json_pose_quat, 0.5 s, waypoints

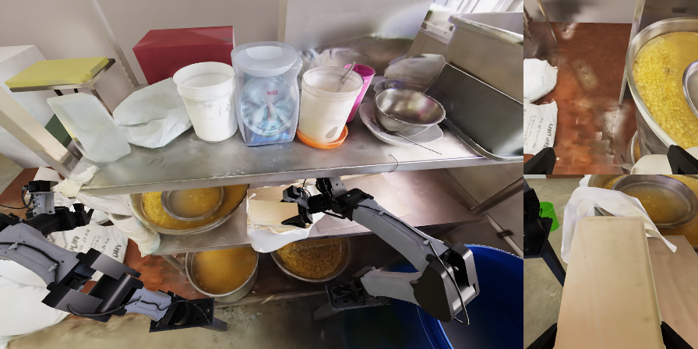R 238 -70 217, 11 88 -47, 99 -11 2, 76. L 274 583 307, 84 -1 -54, 0 -100 2, 92. Camera -101 26 827, 65 -4 -76, -9 -100 -2
{"right": {"position": [0.238, -0.070, 0.217], "rotation": [0.336, -0.635, -0.576, -0.390], "gripper": 0.076}, "left": {"position": [0.274, 0.583, 0.307], "rotation": [0.009, 0.878, 0.008, 0.478], "gripper": 0.092}}

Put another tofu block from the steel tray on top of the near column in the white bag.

{"right": {"position": [0.231, -0.074, 0.195], "rotation": [0.328, -0.656, -0.579, -0.357], "gripper": 0.073}, "left": {"rotation": [0.010, 0.878, 0.008, 0.478]}}
